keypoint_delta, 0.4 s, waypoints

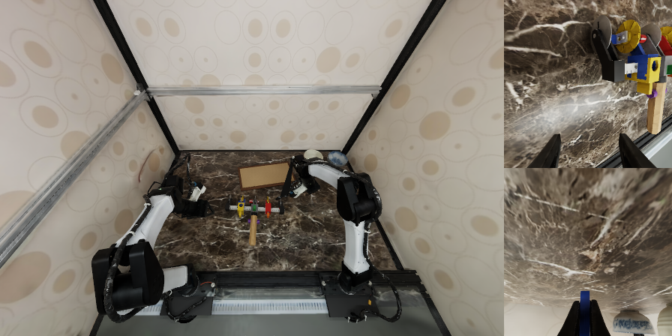R 322 755 472, 44 89 11, -34 5 94, 7. L -198 678 304, 49 85 19, 87 -47 -12, 56. Camera 799, 0 77 63, 100 0 0

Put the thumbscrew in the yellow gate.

R500480497494501514499499501 L500500500496503501504498500
